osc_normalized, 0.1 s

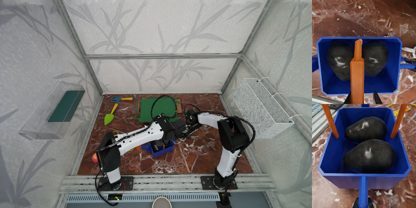R 252 -65 77, -31 80 -52, 93 36 -1, 9. L 202 25 157, 28 5 -96, 36 -93 5, 23. Camera -133 63 882, 65 0 -76, -1 -100 -1

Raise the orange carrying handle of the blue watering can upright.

[0.000, 0.000, 0.000, 0.000, 0.000, 0.000, 1.00, 0.006, -0.009, 0.000, 0.023, 0.007, 0.001, 0.52]
